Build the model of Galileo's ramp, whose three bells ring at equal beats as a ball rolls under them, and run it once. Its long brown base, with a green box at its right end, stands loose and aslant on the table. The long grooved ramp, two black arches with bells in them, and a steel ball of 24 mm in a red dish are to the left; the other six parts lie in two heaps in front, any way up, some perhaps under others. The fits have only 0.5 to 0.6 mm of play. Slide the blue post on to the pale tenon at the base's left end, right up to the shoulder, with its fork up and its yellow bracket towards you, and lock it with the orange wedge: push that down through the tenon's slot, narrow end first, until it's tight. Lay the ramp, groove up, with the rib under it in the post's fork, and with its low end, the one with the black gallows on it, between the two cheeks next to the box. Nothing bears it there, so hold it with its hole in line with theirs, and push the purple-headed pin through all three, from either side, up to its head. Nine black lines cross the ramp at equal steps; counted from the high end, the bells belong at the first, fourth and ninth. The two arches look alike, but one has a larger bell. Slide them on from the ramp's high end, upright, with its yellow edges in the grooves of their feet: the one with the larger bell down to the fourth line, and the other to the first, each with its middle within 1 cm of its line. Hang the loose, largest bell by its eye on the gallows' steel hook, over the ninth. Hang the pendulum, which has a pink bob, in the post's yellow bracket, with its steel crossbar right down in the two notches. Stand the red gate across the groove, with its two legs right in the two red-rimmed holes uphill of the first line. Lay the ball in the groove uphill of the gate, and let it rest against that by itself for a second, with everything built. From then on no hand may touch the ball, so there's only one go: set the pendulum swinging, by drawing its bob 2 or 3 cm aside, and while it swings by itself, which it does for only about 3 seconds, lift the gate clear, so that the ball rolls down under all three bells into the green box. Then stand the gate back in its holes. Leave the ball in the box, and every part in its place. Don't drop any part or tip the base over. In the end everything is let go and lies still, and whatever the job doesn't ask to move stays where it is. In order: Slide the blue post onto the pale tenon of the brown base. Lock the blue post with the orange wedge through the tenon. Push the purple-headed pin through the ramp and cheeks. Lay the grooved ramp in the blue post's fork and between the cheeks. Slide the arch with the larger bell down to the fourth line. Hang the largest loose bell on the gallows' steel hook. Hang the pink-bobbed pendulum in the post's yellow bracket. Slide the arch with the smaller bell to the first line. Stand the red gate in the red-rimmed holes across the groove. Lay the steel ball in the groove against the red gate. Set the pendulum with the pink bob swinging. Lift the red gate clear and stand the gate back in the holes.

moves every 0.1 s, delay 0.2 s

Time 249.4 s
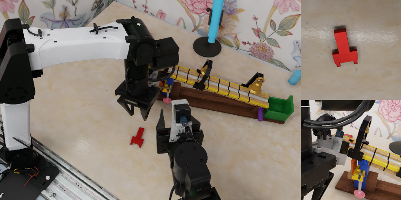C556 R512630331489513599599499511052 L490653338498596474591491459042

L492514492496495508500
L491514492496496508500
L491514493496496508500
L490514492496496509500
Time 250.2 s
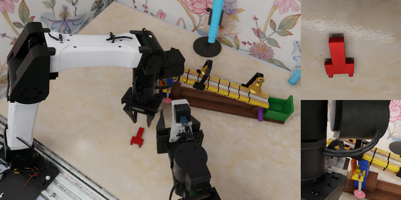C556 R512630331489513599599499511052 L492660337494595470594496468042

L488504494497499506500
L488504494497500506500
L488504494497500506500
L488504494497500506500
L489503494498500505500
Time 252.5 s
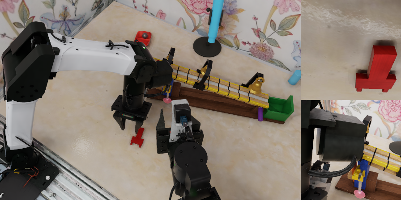C556 R512630331489513599599499511052 L483668336488593466596501471042

L523509509503502495500
L517509505502502496500
L512509503502501497500
L508509501502501497500
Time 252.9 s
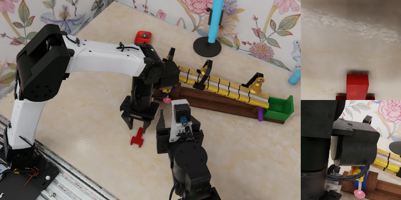C556 R512630331489513599599499511052 L489672338489594466595500470042

L506510500502501498500
L504510500
L502511499
L501511499501501500500
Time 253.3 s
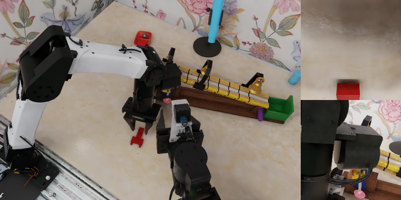C556 R512630331489513599599499511052 L489673337490594467595500470042

L501510500
L503507501
L504506502
L503506502
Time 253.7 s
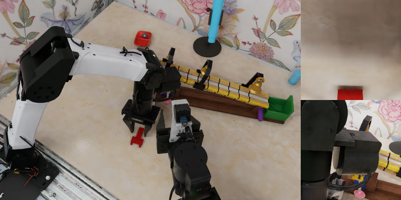C556 R512630331489513599599499511052 L489675337489594467595500469042

L503506502
L503505502
L502505502
L502503501
L501502501
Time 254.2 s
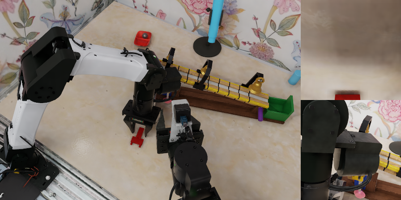C556 R512630331489513599599499511052 L489676337489594467595500469042

hold
hold
hold
hold
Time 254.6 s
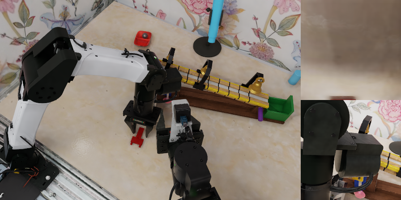C556 R512630331489513599599499511052 L490676337490594467595499469042

L499500501500500500460
L499500501500499500460
L499499500500499500481
L499499500500500500485
L499499500500500500485
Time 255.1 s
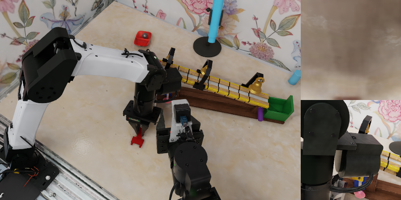C556 R512630331489513599599499511052 L490676337490594467595499469015

L499500500500500500485
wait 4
L497486501500501499490
L495473502501503499490
L482455501504508494490
L471438500507512488490
L466428500509516482490
L466429502510518480490
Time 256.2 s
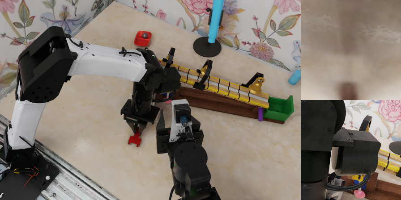C556 R512630331489513599599499511052 L485670336490595470593498464015

L472440504510520481490
L475449505509521482490
L481454507510521482490
L485455508510522481490
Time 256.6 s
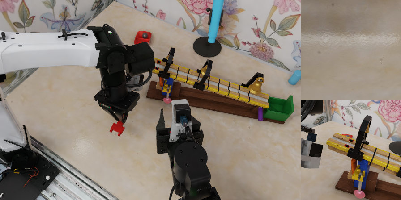C556 R512630331489513599599499511052 L476650336507598480585483450015

L490456509511522480490
L494458511511522479490
L499459513512522478490
L504459514512523477490
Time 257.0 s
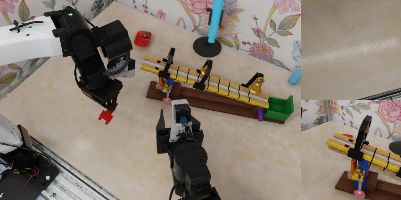C556 R512630331489513599599499511052 L470638340521597487571476434015

L510459515512524475490
L515457517513524473490
L521456519514524472490
L525455521516524471490
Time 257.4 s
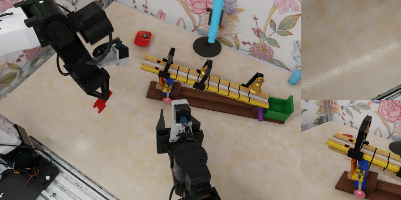C556 R512630331489513599599499511052 L468632344533594489555472421015

L530456524517525470490
L532458526518525469490
L537460529518525469490
L540464531518525470490
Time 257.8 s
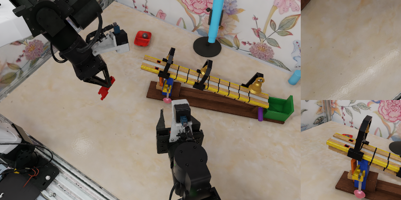C556 R512630331489513599599499511052 L472625351549586491534471411015

L544466534519525470490
L546467535520524469490
L548467535520524470490
L549468535520523470490
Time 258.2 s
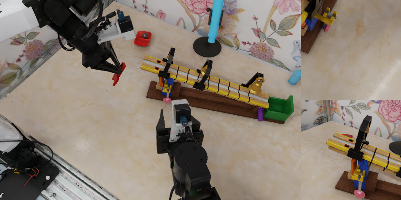C556 R512630331489513599599499511052 L481623360563577488512475404015

L542468530518519474490
L540472529517517476490
L540474530516516477490
L543476533516516477490
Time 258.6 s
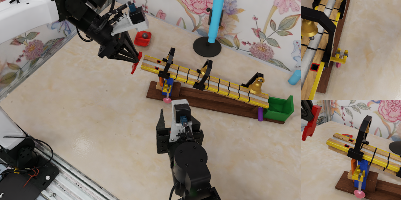C556 R512630331489513599599499511052 L490623368572568484495483402015

L536478528514513480490
L529484520512511483490
L524487512510509485490
L520485509509507486490
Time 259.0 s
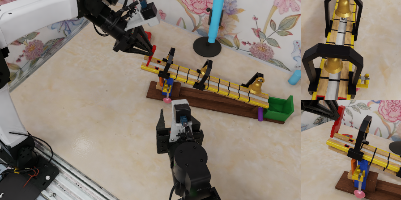C556 R512630331489513599599499511052 L501626377577561481482491402015

L517489506508506488490
L514493504507505489490
L511495502505505491490
L510495501504505491490
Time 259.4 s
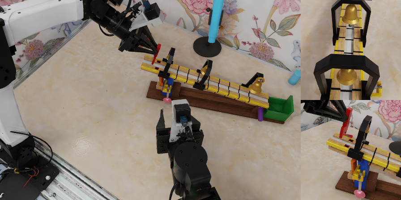C556 R512630331489513599599499511052 L503628379579558482480496402016

L510492500504505492490
L510493499504505492490
L509494499503505492490
L509495498503505493490
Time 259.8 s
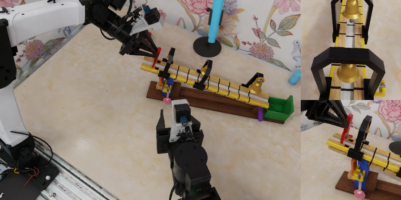C556 R512630331489513599599499511052 L503631379579558481480496402016

L509495498503505494490
L508495498503504494490
L507494498503504495490
L507494498502504495490
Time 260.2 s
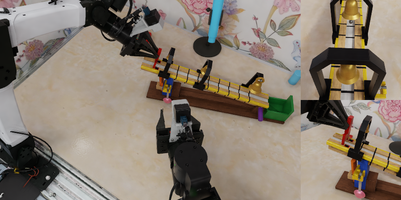C556 R512630331489513599599499511052 L504631379580556481479496402016

L506494498502504496490
L506494498502504496490
L506494498502503496490
L505494499502503497490
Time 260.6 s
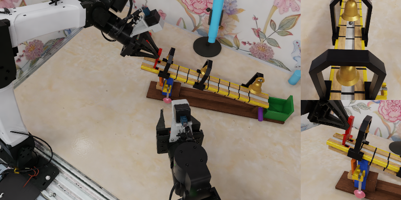C556 R512630331489513599599499511052 L504631379581556480478497402016

L504494500501502497490
L503494501501501497490
L502493502
L501494502
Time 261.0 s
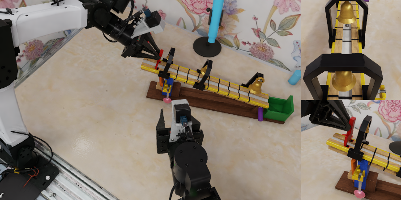C556 R512630331489513599599499511052 L505632378581555479476498403016

L501494502
L501495502
L500495502
L500496501
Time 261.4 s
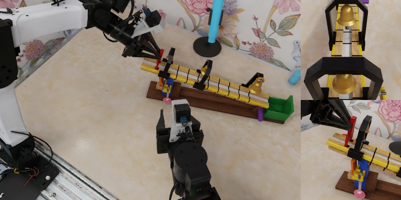C556 R512630331489513599599499511052 L506631378582554479476499403016

L500497501
L499498501
L499498501
L499498500
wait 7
L500499501500499501490
L500500502500498501490
L500501503500497501490
L499503503500497501490
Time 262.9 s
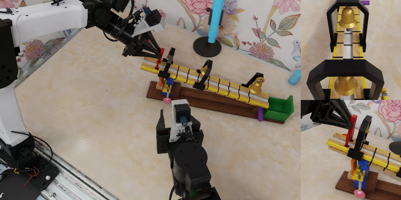C556 R512630331489513599599499511052 L506631379582553479476499403016

L500503504500497501490
L500505505501496501490
L499507503500495502490
L498509503500494502490
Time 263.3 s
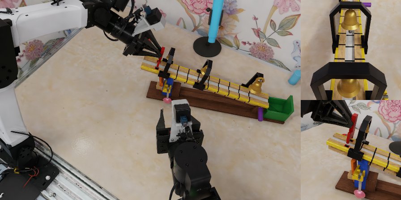C556 R512630331489513599599499511052 L506630379583552480478498403016

L495512497499496503490
L494514493498498503490
L494513495499501503490
L494512498500504503490
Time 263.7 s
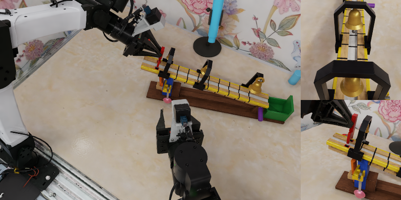C556 R512630331489513599599499511052 L506631379583552482481497402016

L497509503503505502490
L500507506504505501490
L503508509504505500490
L502512509503504501490
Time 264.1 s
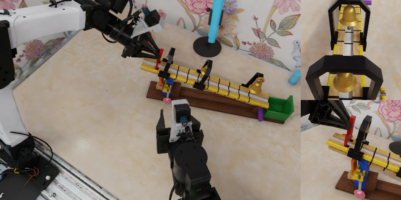C556 R512630331489513599599499511052 L506630379583553481478500403016

L500516503500502502490
L498516498499500503490
L497516494497499503490
L497516494497498503490
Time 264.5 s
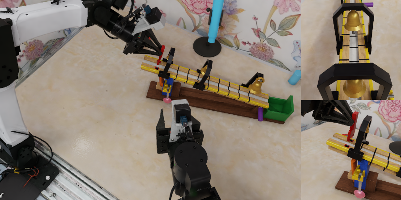C556 R512630331489513599599499511052 L506629380583553481476503403016

L497513495498498503490
L498508498
L498507498
L498508498
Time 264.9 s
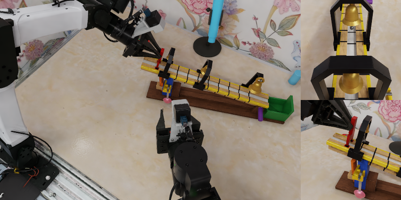C556 R512630331489513599599499511052 L506632380583553480477500403016

L498508498
L498507498
L498507498
L498507499
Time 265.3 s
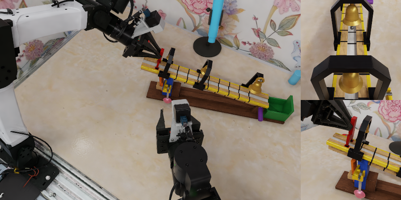C556 R512630331489513599599499511052 L506632379583553481477501403016

L498507499
L498506499
L498506499
L498506499
L498506499
L498506499
L499506499
L499505500
L499505500
L499505500
L499505500
L499505500
L499504500
L499504499
L499504499
L499504499
L499504499
L499504499
L499504499
L499504499
L499503499
L499503499
L499501499
L500500499
L500498499
L499498498498500502490
L499498497498500503490
L498495499498500503490
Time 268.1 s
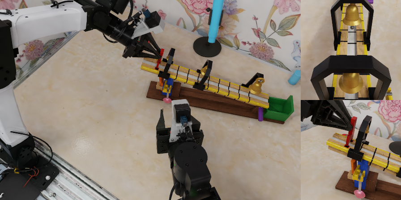C556 R512630331489513599599499511052 L506632379583553481477501403016

L497493502498499502490
L497493503
L498493504
L499493504
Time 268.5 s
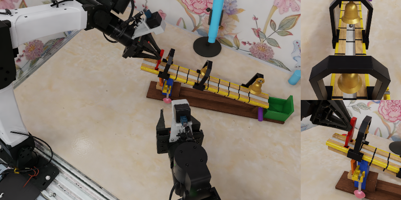C556 R512630331489513599599499511052 L506632378581555481477500403016

L499492504
L499493504
L499493504
L499493504
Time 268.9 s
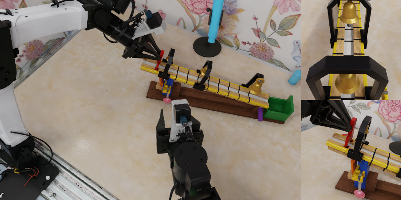C556 R512630331489513599599499511052 L506632378581556480477499403016

L500494504
L500494504
L502495503
L503495502
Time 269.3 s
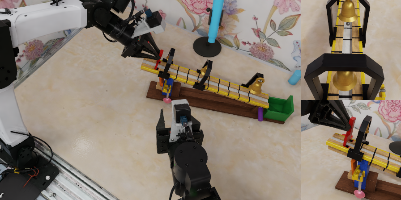C556 R512630331489513599599499511052 L505632378580557480478497403016

L503495502
L503495502
L502495502
L502496502
L502496501
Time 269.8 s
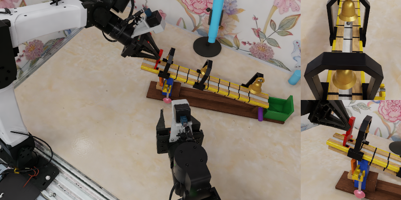C556 R512630331489513599599499511052 L505632378580557480478497402016

L502496501
L503496501
L503496501
L503496500
L503497500
L502497499
L502498499
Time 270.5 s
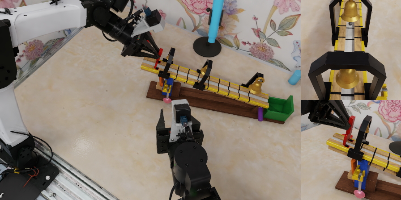C556 R512630331489513599599499511052 L505631379581556481479498402016

L501498498
L501498498
L501499498
L501499498
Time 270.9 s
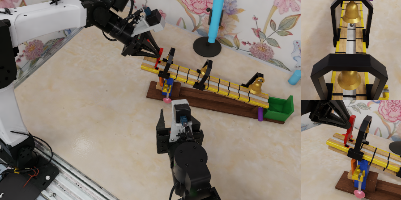C556 R512630331489513599599499511052 L505631379581555481479498402016

hold
L502499498499501499490
L504498497498500499490
L503498497
L503499498
L502501498
L502502498498499499490
L502503499
L502504499498498500490
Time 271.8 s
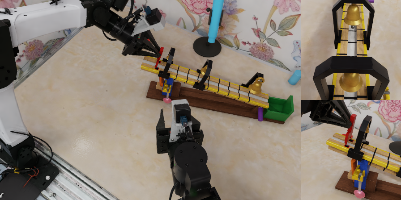C556 R512630331489513599599499511052 L505630380582555482479498402016

L501507497497497500490
L500509496497496501490
L497511492496497502490
L496508489497499502490
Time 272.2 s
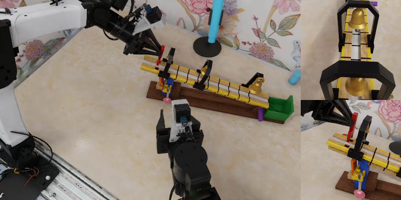C556 R512630331489513599599499511052 L506631380583554483482497402016

L494507491498502502490
L493508492498505503490
L495507496499505502490
L498506500501505502490
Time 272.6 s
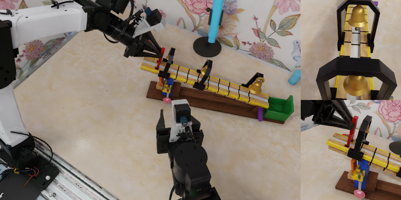C556 R512630331489513599599499511052 L506632380583553482481497402016

L501504504503504501490
L501503505503503500490
L499504501
L498505498500499501490
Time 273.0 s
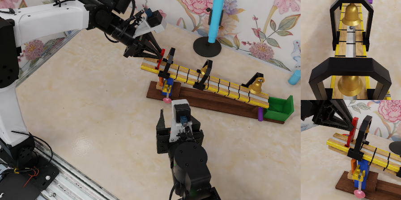C556 R512630331489513599599499511052 L507632379582553480477499403016

L497506495
L497506494
L496506495499498502490
L495506496498497503490
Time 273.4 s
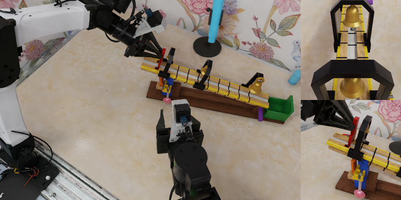C556 R512630331489513599599499511052 L507632380583552480477500403016

L495506496498498503490
L494506496498498504490
L494506496499498504490
L494506496499498504490
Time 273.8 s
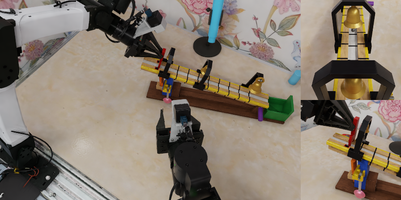C556 R512630331489513599599499511052 L507632380583552480477500403016

L495506496499498503490
L497506498498499503490
L499504499
L500504500
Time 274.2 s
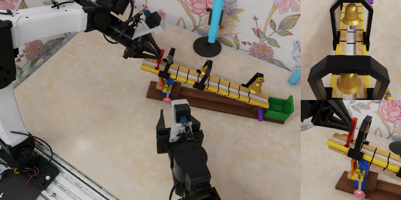C556 R512630331489513599599499511052 L506632379583553481478499402016

L500503500
L500503501
L500503501
L500503501
L500503501
L500502502
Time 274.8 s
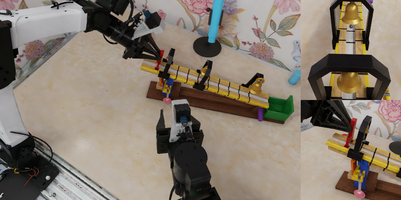C556 R512630331489513599599499511052 L506633378582553481478499402016

L500502502
L500501502
L500501502
hold
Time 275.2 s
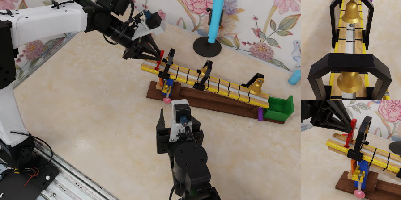C556 R512630331489513599599499511052 L506633378582554481478498402016

hold
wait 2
L501500500501500499524
L501500500501500499524
L501500500500500500519
